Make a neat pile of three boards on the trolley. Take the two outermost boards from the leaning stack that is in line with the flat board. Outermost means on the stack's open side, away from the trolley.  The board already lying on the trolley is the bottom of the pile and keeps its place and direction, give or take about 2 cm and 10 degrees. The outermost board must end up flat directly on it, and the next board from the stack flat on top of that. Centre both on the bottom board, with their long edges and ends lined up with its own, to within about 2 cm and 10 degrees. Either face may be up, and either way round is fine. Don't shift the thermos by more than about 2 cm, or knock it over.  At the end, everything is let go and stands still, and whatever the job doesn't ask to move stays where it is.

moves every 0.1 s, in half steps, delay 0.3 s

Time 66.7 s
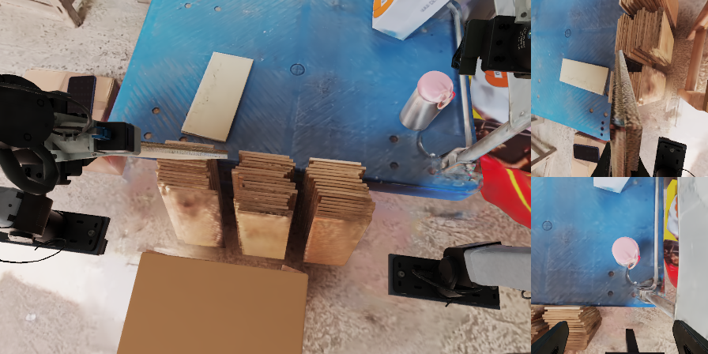C568 R582603337506589545599498490092 L449608306537584539500542409014

L519544578541496516490
L520552582543496518490
L516554583543496520490
L514554583544496522490
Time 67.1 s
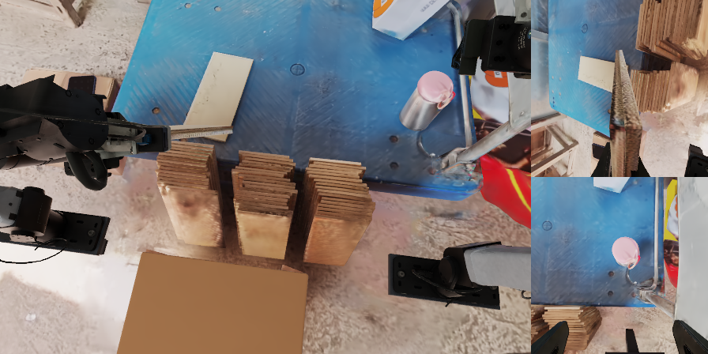C568 R582603337506589545599498490092 L453616315533578552500556417014

L512554583544496524490
L503538566536496523490
L501538566534496523490
L508540572535496519490
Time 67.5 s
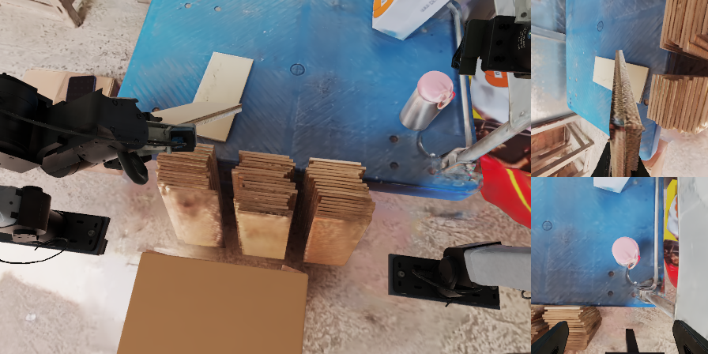C568 R582603337506589545599498490092 L457626326531569565500569427014

L512550581539494521490
L497544563532494526490
L495544561530494526490
L502542568531494522490
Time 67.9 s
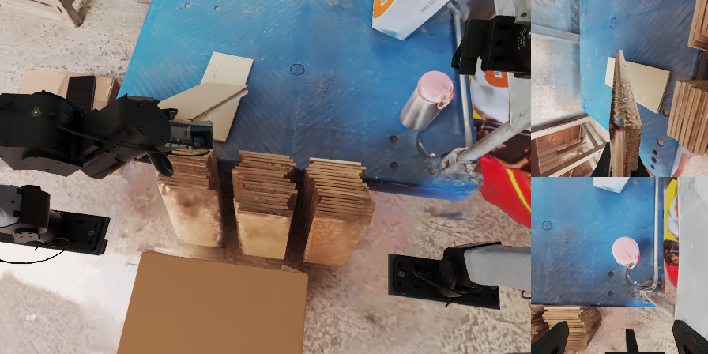C568 R582603337506589545599498490092 L461633335529560575500578438014

L505548576531494522490
L492546560526494527490
L489542552522496527490
L493532548519496521490
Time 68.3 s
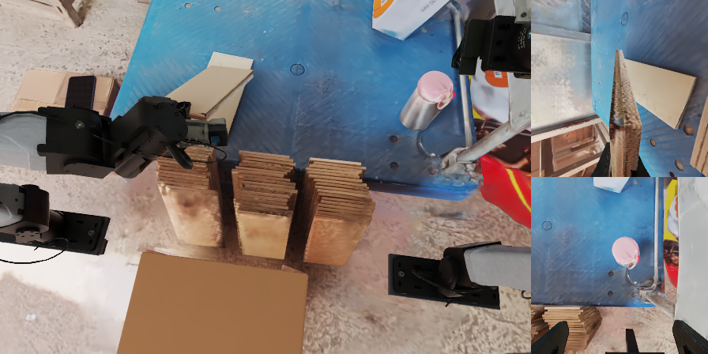C568 R582603337506589545599498490092 L464640343528550582499586448014

L494530545517494518490
L492530540515494518490
L491526534512494516490
L490522532510494517490
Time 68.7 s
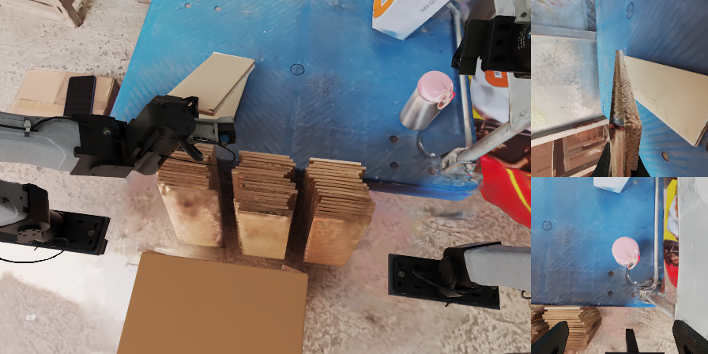C568 R582603337506589545599498490092 L465645350526544586495589456014

L490520530510494515490
L490520528510494513490
L490520528508494513490
L490520528508492513490
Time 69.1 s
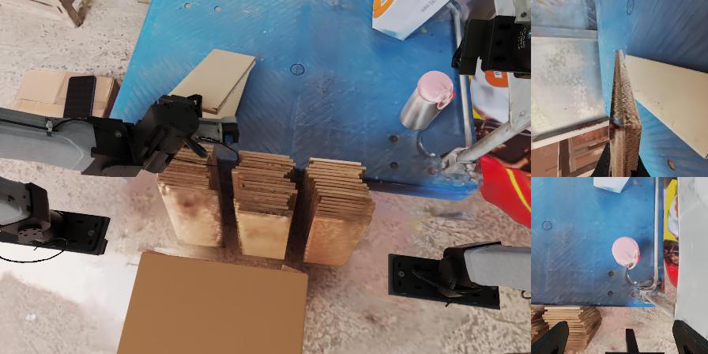C568 R582603337506589545599498490092 L466648353525541587493591459014

L491516523508492511490
L490512518505494509490
L488508516505494507490
L488506514505492507490
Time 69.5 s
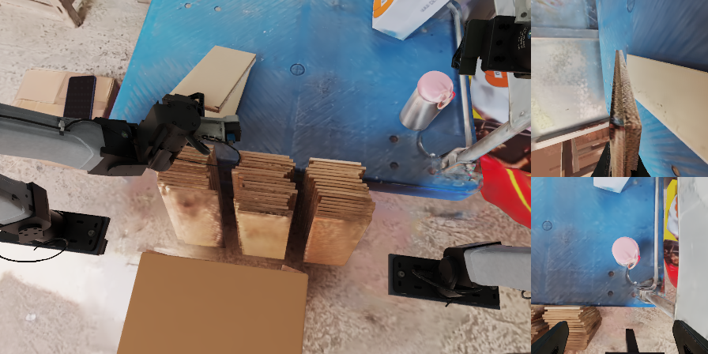C568 R582603337506589545599498490092 L467650355525540588491592461014

L488506514505492507490
L488506514503492508490
L490504514503494506490
L495500509
